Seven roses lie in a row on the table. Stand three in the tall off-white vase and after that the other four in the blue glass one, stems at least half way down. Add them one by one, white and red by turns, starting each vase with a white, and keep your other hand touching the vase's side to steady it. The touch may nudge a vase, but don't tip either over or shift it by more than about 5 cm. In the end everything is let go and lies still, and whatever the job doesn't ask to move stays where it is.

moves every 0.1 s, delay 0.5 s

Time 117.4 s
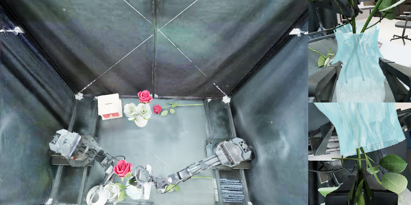C564 R471732250408540498493478403012 L473751246581503442442501419061

R500497498
R500498498
R506497501
R511497503
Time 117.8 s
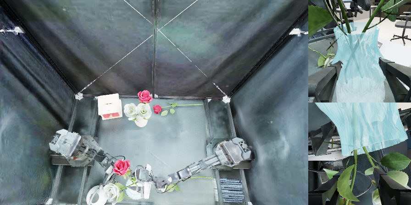C564 R471732250408540497493478403043 L473751246581503442442501419061

R515494504
R517494504
R513494502
R518484502503498497500
R519482499504497495500
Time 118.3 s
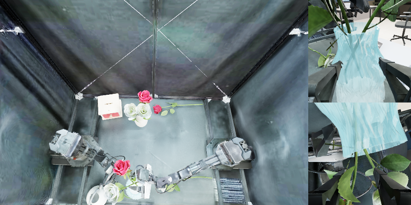C564 R473732251409541497493478403043 L473751246581503442442501419061

R528471499504497492500
R523479497503497493500
R527470504503496490500
R530462515506494487500
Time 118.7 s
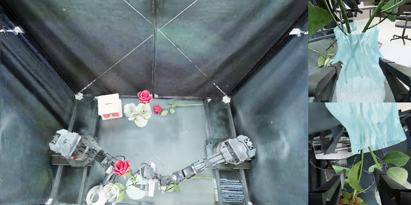C564 R478730253409542497494480402043 L473751246581503442442501419061

R533453525507494485500
R532452532507495484500
R519469521503497490500
R508484508499499496500
